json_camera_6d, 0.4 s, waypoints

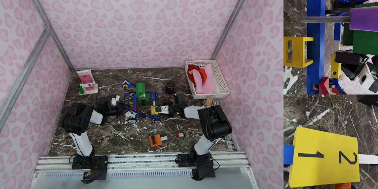R 127 104 1065, -66 8 75, -2 -100 9, 36. L -86 90 1036, 89 -14 44, 28 -59 -75, 27. Camera 986, 0 -55 -83
{"right": {"position": [0.127, 0.104, 1.065], "rotation": [-0.754, -0.048, -0.655, -0.016, -0.996, 0.091], "gripper": 0.036}, "left": {"position": [-0.086, 0.090, 1.036], "rotation": [-0.368, -0.794, 0.484, 0.285, -0.592, -0.754], "gripper": 0.027}}

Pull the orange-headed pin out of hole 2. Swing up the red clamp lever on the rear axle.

{"right": {"position": [0.126, 0.096, 1.067], "rotation": [-0.763, -0.036, -0.645, -0.012, -0.998, 0.069], "gripper": 0.036}, "left": {"position": [-0.086, 0.090, 1.036], "rotation": [-0.377, -0.797, 0.473, 0.287, -0.586, -0.758], "gripper": 0.027}}
